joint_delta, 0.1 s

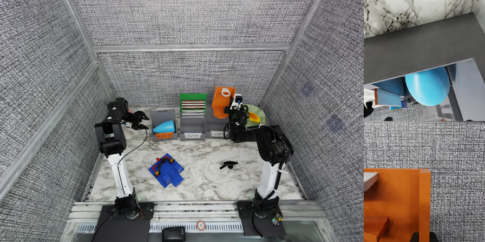R joints 11 114 58 70 16 -2, 540 -241 263, 96 -8 26, -8 -100 -1, 7. L joints 12 129 112 -67 44 -76, 472 289 119, 21 -66 -72, 97 3 25, 60. Camera -156 56 856, 66 1 -75, -1 -100 -2

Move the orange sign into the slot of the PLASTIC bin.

R501485510474499501493 L500500500500500500501
